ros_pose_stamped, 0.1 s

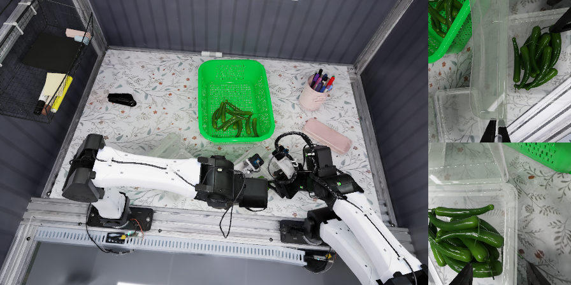R 151 -174 66, 30 59 -75, 74 -64 -21, 50. L 92 -18 169, 48 -10 -87, -68 -67 -30, 1. Camera -158 12 854, 48 2 -88, 8 -100 2
right_pose: {position: {x: 0.1512, y: -0.1737, z: 0.0660}, orientation: {x: -0.865, y: -0.356, z: -0.269, w: 0.229}}
right_gripper: {position: 0.0501}
left_pose: {position: {x: 0.0916, y: -0.0178, z: 0.1689}, orientation: {x: -0.879, y: 0.403, z: -0.248, w: 0.055}}
left_gripper: {position: 0.0014}

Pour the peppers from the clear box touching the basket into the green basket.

right_pose: {position: {x: 0.1736, y: -0.1624, z: 0.0564}, orientation: {x: -0.867, y: -0.341, z: -0.292, w: 0.215}}
left_pose: {position: {x: 0.0916, y: -0.0178, z: 0.1689}, orientation: {x: -0.880, y: 0.402, z: -0.248, w: 0.055}}
left_gripper: {position: 0.0000}
